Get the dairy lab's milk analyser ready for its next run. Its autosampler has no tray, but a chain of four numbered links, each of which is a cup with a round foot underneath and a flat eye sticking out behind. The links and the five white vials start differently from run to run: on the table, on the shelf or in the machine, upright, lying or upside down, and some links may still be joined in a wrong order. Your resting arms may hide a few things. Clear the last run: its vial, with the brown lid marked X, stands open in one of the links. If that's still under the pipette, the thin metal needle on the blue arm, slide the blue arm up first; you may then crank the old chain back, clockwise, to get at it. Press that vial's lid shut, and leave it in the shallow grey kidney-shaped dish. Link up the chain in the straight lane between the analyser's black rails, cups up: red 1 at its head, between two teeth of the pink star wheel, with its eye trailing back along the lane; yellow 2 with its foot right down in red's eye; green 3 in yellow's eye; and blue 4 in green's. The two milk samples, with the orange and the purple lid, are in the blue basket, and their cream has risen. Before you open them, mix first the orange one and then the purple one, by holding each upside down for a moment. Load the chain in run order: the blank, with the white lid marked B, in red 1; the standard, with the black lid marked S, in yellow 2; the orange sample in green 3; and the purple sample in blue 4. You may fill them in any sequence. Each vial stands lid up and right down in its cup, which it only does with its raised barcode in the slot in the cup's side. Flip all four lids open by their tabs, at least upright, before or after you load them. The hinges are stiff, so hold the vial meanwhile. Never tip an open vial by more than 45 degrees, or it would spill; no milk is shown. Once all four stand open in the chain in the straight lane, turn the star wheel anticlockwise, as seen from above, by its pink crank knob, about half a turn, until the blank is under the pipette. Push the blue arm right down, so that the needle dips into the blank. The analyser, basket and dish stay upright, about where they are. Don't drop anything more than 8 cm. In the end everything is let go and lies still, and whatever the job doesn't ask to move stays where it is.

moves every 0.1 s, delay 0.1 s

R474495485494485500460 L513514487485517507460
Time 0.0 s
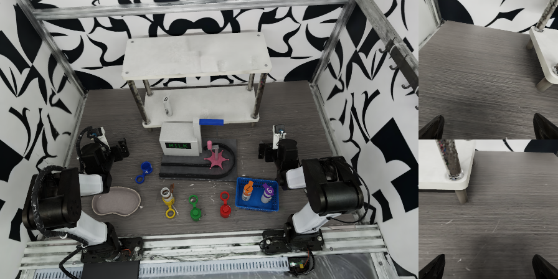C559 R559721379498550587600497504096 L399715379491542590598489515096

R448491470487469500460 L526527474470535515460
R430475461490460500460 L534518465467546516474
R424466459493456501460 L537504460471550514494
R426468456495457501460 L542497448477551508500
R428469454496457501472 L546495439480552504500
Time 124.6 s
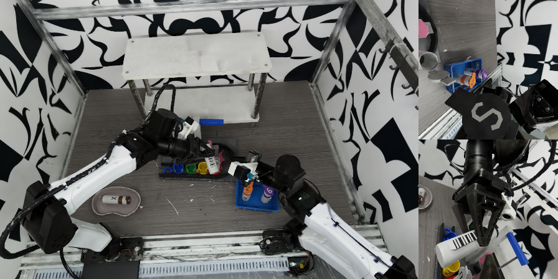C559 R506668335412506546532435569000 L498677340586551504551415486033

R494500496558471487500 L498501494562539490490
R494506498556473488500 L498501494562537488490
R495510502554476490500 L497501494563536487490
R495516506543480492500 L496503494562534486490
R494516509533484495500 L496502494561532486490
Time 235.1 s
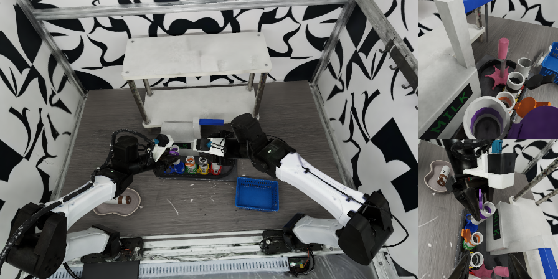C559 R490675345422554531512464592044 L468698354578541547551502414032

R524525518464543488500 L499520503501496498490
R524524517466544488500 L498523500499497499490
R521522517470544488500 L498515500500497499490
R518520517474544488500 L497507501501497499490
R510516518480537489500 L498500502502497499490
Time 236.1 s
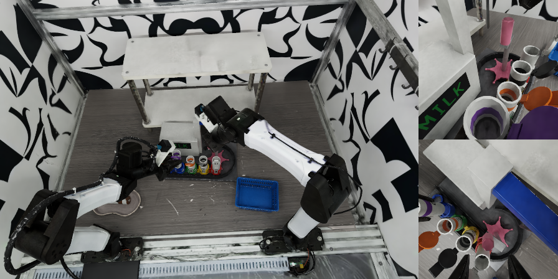C559 R497687361469588537577500564044 L468706354578541548552501415032

R499496498
R498496499
R498497499
R499498500
hold
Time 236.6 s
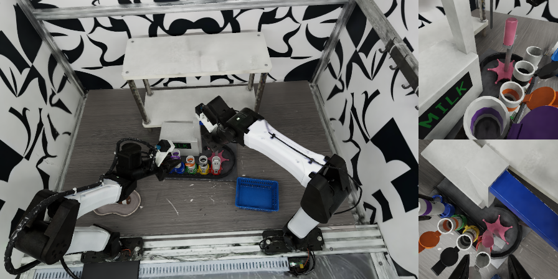C559 R497686361471588537579500562044 L467705355577540550554501416032

hold
hold
hold
L501503499501501496490
L502505499503501492490
L503504499502501493490
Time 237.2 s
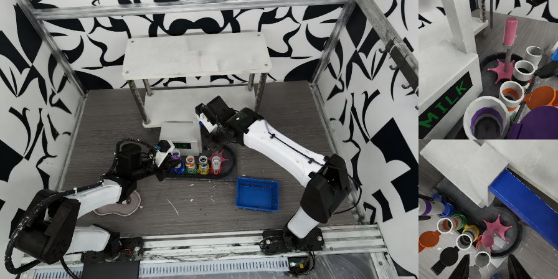C559 R498686360471588537579500562044 L467706354577539550554501416032

L503497501503501494490
L502496500501501497490
L501496501
L501497500
hold
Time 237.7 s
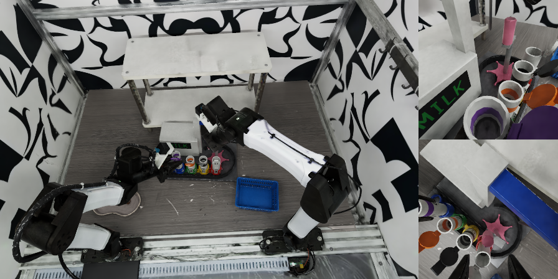C559 R498686360471588537579500562044 L468707354579535551554500416032

hold
hold
hold
hold
hold
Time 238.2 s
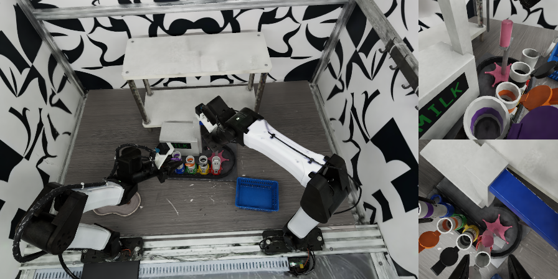C559 R498686360471588537579500562044 L469707354580534550553500415032

hold
L499500500500502499490
L499501500500505499490
L498500500500505499490
L499499501501503500490
hold
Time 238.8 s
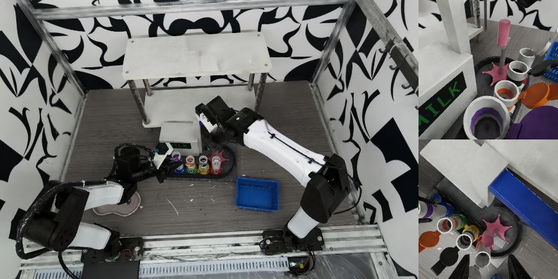C559 R498686360471588537579500562044 L468707353582533547550498414032

hold
hold
hold
L500500502
hold
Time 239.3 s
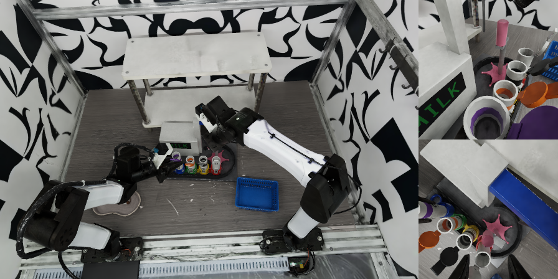C559 R498686360471588537579500562044 L468707353583533546549499413032

hold
hold
L500501501
L500504501
L500506501
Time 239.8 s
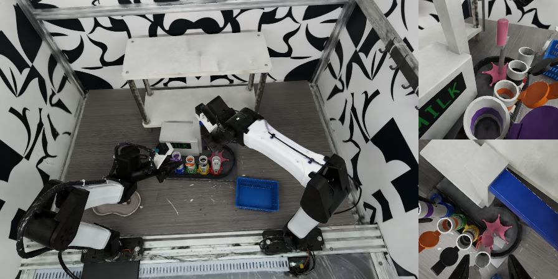C559 R498686360471588537579500562044 L468708354582533546549499413032

L500507501
L500503500
L499503500
L499504499
L499506498
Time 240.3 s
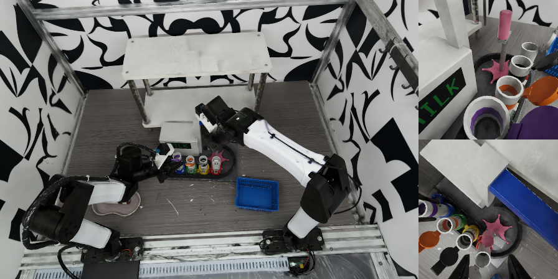C559 R498686360471588537579500562044 L469710354582534546549498413032

L499508497
L499508496
L499508496
L498508496
L498510496
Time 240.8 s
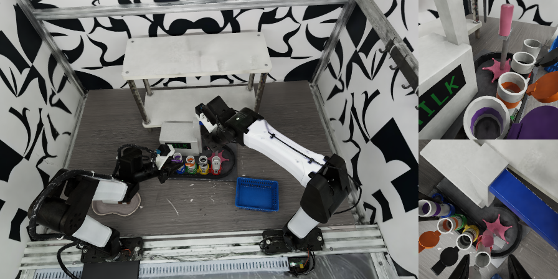C559 R498686360471588537579500562044 L469712355583533546548499413032

L500500500500500500490
L500500500500500500490
hold
hold
hold
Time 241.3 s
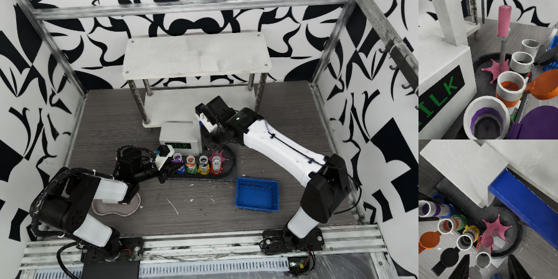C559 R498686360471588537579500562044 L469712355584532545547500412032

L498501499
L497502498
L496505498
L496508497
L497510497
L497512497
L497515497
L500500500500500500490
L500500500500500500490
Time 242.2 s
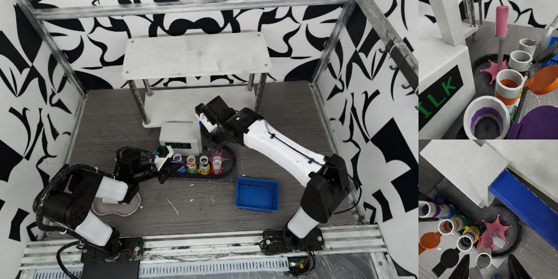C559 R498686360471588537579500562044 L469712354585529543545500411032

hold
hold
hold
hold
L498499500500499501490
L497499498
